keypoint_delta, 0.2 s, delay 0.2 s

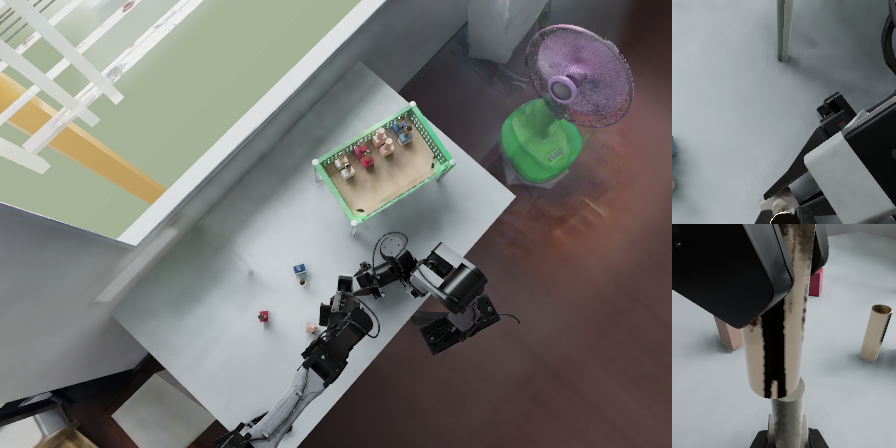R 23 1292 37, -89 22 -41, -41 4 91, 19. L 20 1202 31, 11 73 68, 99 -4 -12, 14. Camera 1322, 0 99 17, 100 0 0

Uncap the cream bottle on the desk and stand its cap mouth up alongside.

R501505502493500516508497481 L500499499480496508508493504
